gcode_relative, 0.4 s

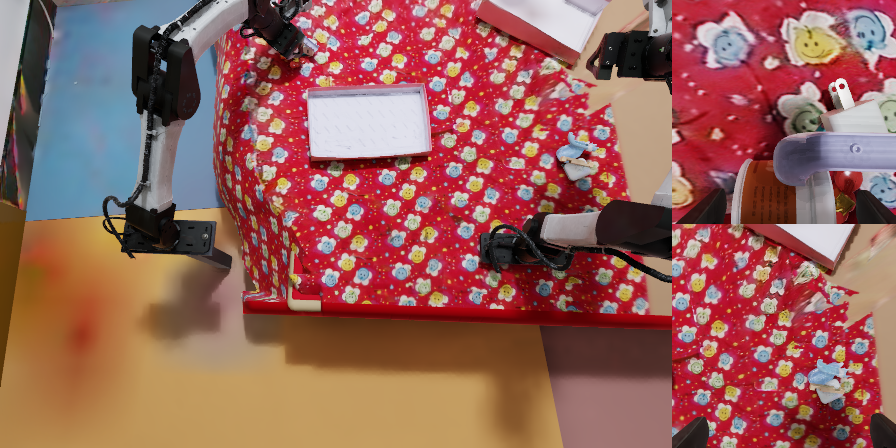R 273 -456 313, 45 1 -89, 0 -100 -1, 94. L 488 158 55, 23 -26 -94, -67 -74 4, 72. Camera -161 10 917, 22 1 -98, 4 -100 -1

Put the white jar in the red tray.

T2 G91 G1 X0.0 Y-0.8 Z-0.5 A0.0 B0.0 C-0.3 S31.5
